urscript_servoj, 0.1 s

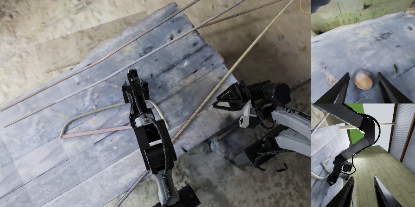R joints 2 63 16 76 -73 -55, 213 -62 283, 23 96 14, 10 -17 98, 44. L joints -12 123 57 32 6 6, 504 103 18, 79 -27 -55, -35 -94 -3, 61. Camera 64 263 1253, 25 -15 -96, -51 -86 0
servoj([0.0396, 1.0948, 0.2729, 1.3213, -1.2674, -0.9619]) # right
rq_move(135) # right
servoj([-0.2168, 2.1414, 0.9941, 0.5670, 0.0969, 0.1001]) # left
rq_move(87) # left

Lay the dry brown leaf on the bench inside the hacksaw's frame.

servoj([0.0396, 1.0948, 0.2729, 1.3211, -1.2664, -0.9619]) # right
servoj([-0.2212, 2.1482, 0.9678, 0.6020, 0.0849, 0.0920]) # left
